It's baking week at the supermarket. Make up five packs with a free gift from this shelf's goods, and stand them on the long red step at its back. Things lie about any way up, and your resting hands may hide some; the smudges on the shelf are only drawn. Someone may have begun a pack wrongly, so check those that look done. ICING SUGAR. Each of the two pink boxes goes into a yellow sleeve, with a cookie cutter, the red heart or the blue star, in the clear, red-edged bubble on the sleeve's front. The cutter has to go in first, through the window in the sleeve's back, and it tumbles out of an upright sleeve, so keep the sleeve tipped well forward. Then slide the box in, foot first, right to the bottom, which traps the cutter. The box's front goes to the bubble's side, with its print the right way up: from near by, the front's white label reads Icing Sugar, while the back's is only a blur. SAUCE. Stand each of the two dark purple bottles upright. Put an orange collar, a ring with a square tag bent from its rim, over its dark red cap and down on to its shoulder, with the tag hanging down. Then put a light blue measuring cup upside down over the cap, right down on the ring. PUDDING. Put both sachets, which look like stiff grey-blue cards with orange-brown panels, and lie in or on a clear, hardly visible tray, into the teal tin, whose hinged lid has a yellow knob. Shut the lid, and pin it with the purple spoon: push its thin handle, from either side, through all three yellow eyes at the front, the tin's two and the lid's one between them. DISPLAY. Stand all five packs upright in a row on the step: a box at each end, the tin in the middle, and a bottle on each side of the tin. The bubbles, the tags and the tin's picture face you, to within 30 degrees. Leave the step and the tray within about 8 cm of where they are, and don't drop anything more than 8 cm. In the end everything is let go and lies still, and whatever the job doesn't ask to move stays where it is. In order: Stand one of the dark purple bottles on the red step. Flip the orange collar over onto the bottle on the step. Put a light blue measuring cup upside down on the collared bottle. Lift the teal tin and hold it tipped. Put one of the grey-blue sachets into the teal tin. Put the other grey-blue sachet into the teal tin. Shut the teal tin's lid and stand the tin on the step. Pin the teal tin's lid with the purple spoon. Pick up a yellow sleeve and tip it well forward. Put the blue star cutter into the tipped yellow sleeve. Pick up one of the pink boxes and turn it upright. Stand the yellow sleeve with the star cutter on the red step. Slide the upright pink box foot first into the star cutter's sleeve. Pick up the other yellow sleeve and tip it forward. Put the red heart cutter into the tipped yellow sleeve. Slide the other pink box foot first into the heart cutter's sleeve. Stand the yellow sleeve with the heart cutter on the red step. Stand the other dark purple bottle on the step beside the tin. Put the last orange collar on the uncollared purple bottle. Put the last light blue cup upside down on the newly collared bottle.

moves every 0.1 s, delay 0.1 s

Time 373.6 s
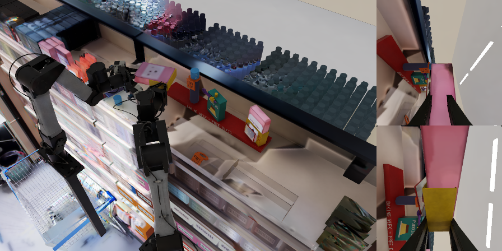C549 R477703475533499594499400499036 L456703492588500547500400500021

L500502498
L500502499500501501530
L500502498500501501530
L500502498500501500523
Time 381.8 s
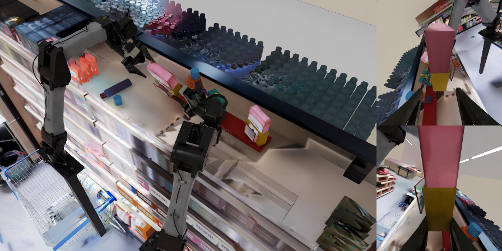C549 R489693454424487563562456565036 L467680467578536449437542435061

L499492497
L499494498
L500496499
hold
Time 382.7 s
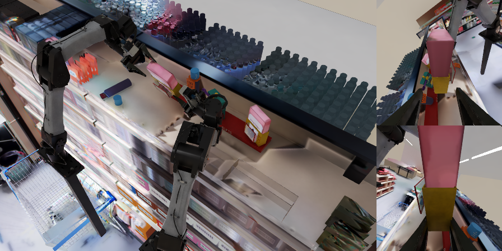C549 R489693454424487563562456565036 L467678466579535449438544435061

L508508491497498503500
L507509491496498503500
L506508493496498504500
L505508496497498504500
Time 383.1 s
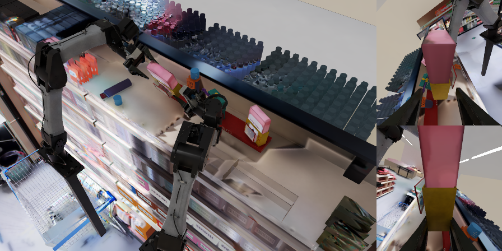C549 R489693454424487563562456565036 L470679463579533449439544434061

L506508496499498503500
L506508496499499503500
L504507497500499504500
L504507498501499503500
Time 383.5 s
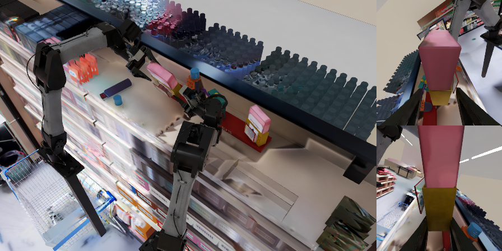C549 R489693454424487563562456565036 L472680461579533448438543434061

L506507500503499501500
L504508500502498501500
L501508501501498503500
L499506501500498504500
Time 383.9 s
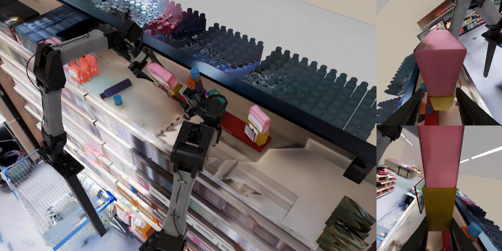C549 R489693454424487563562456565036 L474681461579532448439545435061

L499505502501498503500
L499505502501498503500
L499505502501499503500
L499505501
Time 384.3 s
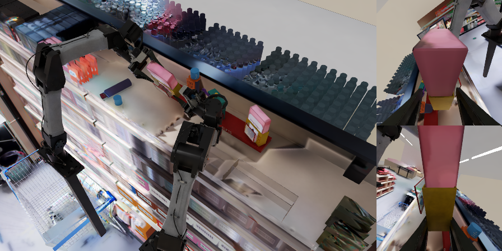C549 R489693454424487563562456565036 L474681461579534449439544434061

L499503501
L500502502
hold
hold
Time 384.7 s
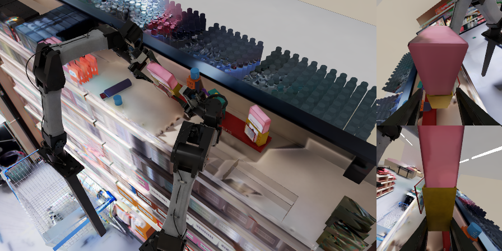C549 R489693454424487563562456565036 L474682461579535449438543434061

hold
hold
L501499501500500499460
L501499501500500500460
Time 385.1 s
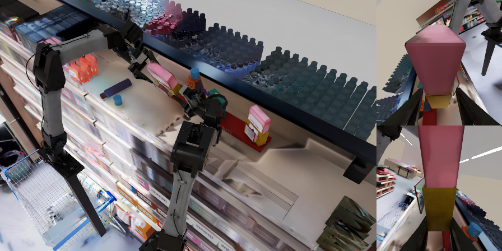C549 R489693454424487563562456565036 L473682461579535449438544435041

L501500501500500500460
L501500501500500500465
L501500501500500500465
L501500501500500500465
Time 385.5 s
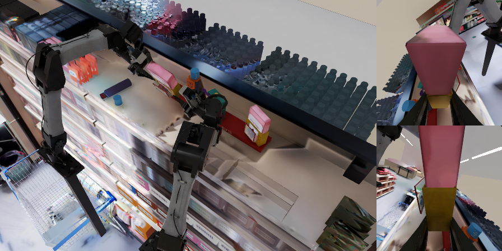C549 R489693454424487563561455565036 L474682461579535450438544435036

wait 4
R500500500500501500520
R500500500500501500520
R500500500500500500518
R498501498 L500496498
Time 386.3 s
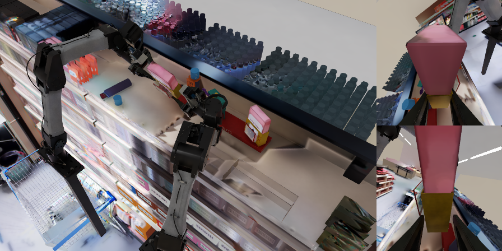C549 R490693455425487564563456564055 L474684462578538451438543435036

R498501498 L499492497499501497490
R498501498 L499492496498501497490
R498501498 L499492496498501497490
R498501498 L499493497498501497490
R498501498 L499494497
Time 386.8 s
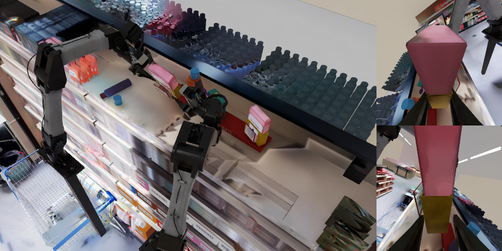C549 R490693455424487564562456564055 L474683462579536450438544435036

R498501498 L499495497
L498497498
L498498499
L498499499
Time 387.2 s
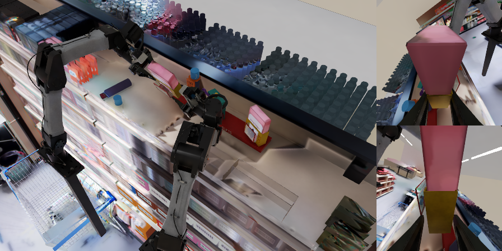C549 R489693454424487563561455565055 L474682461579535449438544434036

L498499498
L498499498
hold
hold
hold
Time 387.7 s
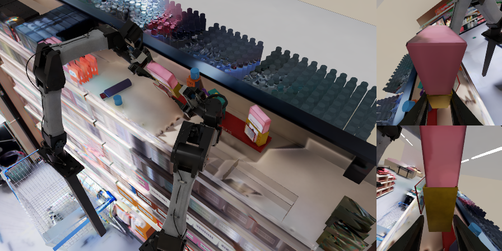C549 R489693454424487563561455565055 L474682461579535449439544434036

L500502501
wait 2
R507503495498500501500
R514505489497499501500
R524508481496499502500
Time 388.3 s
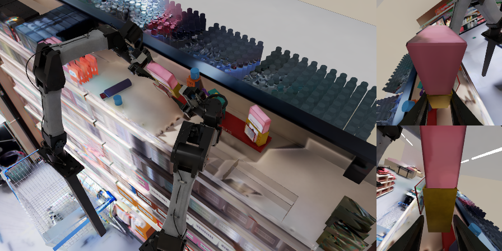C549 R489693453423487562560454565055 L474682461579535449439544434036

R534512474494499502500
R535513476492500503500
R528512481493500503500 L499500503501500499490
R520509484495500503500 L498499505502500497490
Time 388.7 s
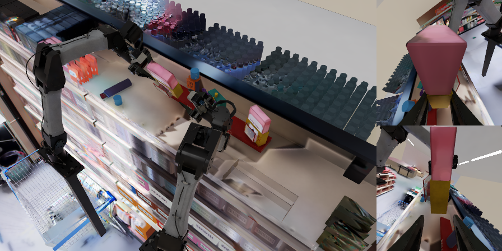C549 R499693446423487562560451564055 L474682461579535449439544434036

R513509490495500503500 L489499516501499498490
R511512495494501504500 L480500527499497499490
R509511498495501503500 L478500533499496498490
R508512499495502503500 L486505539498496497490
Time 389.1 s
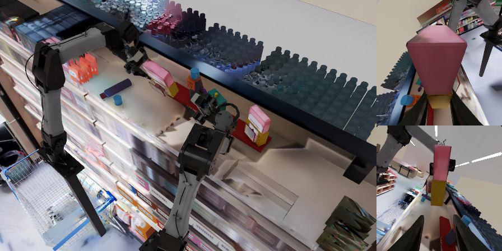C549 R500692444422486561559451564055 L466681468581535452441541430036

R508512500495502503500 L492514539494496499490
R508512500495502503500 L494521542491495501490
R508509501496502502500 L496516532494496501490
R506508501496501502500 L500517531494496500490
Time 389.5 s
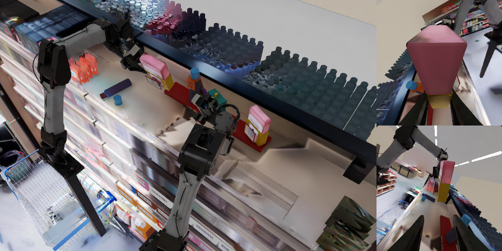C549 R501694444423487563560454565055 L463687479583533455445533424036

R503506501 L504517532493495500490
R501505501 L505523537489494501490
R500503500 L503522531490494502490
L504522532490494502490
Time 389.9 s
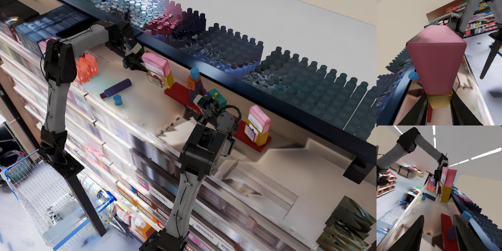C549 R502695444423487563561455565055 L464693487584532457448528419036

L505521534490494501490
L506525539489493501490
L504523532490494502490
L504524531489494502490
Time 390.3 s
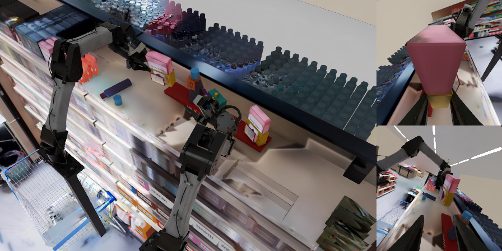C549 R502695444423487563561455565055 L465700496586531460453521414036

L506522534489494501490
L506526539488493501490
L503523530489494502490
L505526528488494503490
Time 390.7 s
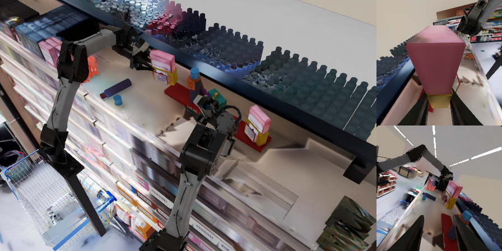C549 R502695444423487563561455565055 L467707505588529462458513410036

L510526529488494502490
L514531533487494502490
L509527524487495503490
L513530519488496502490
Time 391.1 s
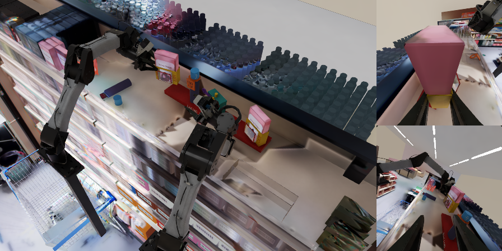C549 R502695444423487563561455566055 L470714513589528465462504408036

L520528518491496501490
L524529518492496501490
L520528511490497502490
L518530505491498502490
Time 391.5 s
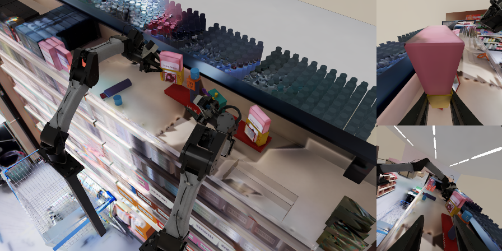C549 R502695444423487563561455566055 L476722520591526469467502406036

L516528503494499502490
L512528502495499502490
L509530502495500502490
L508530501496500502490
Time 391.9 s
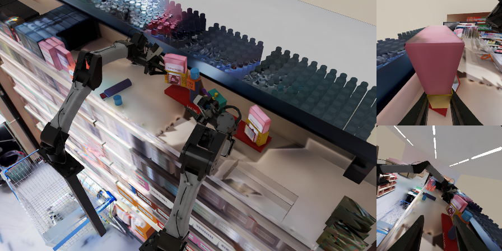C549 R502695444423487563561455566055 L479726521592525469467500405036

L506525501497500502490
L506519500
L505518500500500500490
L505520501
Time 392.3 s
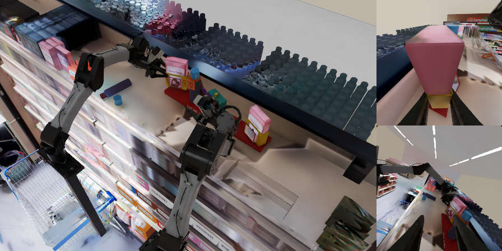C549 R502695444423487563561455566055 L480728522592525469468502405036

L503525498
L502526497497500502490
L502527497497500502490
L502525496496501503490
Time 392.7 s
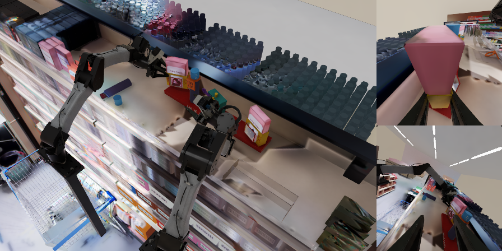C549 R502695444423487563561455566055 L480730522592524470468504405036

L502521497496501503490
L503518498498500502490
L504514500
L503511499
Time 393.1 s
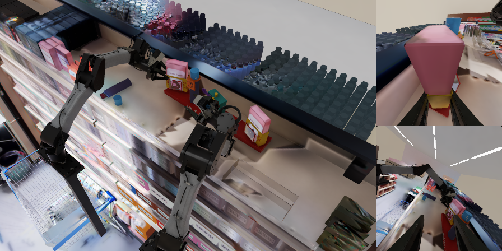C549 R502695444423487563561455566055 L480732523592524469468503405036

L502513497497500502490
L501512497497500502490
L500511499498500502490
L499508500
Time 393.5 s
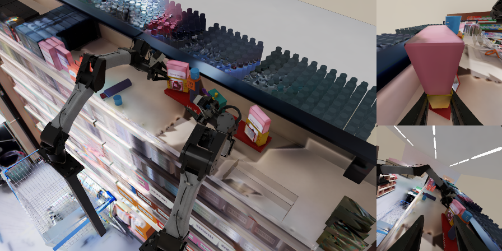C549 R502695444423487563561455566055 L480735521591525468467500406036

L499503501
L500497502
L500495502
L500495502
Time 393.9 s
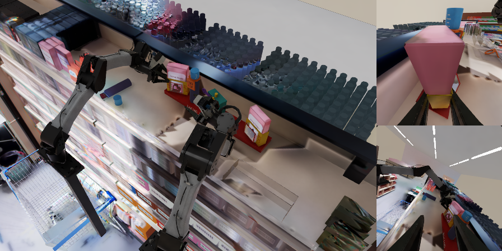C549 R502695444423487563561455566055 L480736521591526468467499406036

L500495502
L500495502
L500495502
L500495502
L500496501
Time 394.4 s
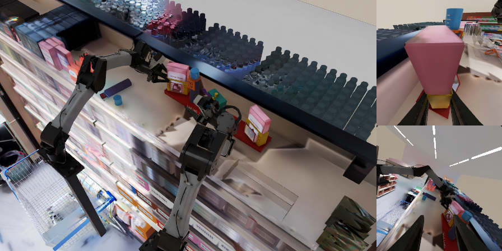C549 R502695444423488563561455566055 L480736521591526468467500406036

L500497501
L500498501
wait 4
L499502501
L498505501502500499490
L499505501
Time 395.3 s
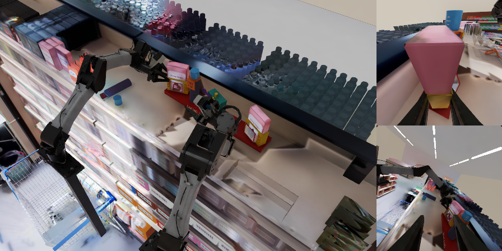C549 R502695444423488563561455566055 L481735522591525469467502406036

L499507500
L499510498
L499509498
L499510498
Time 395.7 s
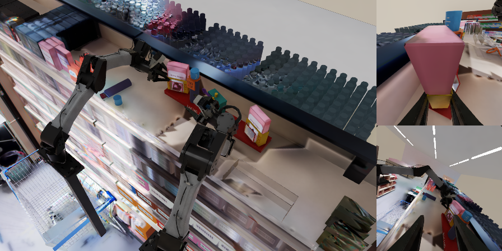C549 R502695444423488563561455566055 L481735522592525469467504406036

L498510497
L498510497
L499510497
L499510497
L498510497497500502490
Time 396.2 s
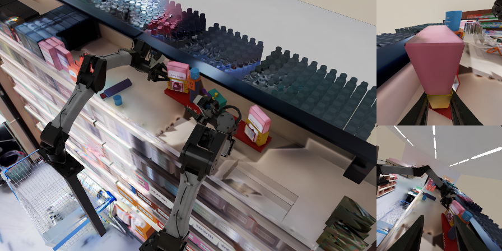C549 R502695444423488563561455566055 L481735522592525469467504406036

L498509498
L499507498
L500506498
L499506499
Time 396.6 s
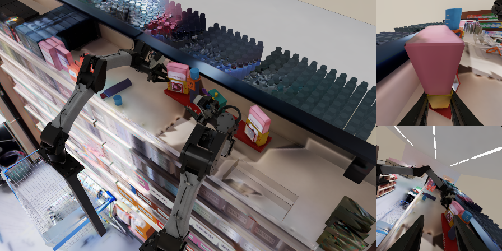C549 R502695444423488563561455566055 L481736522591525469467503406036

L499505499
L499503500
hold
hold
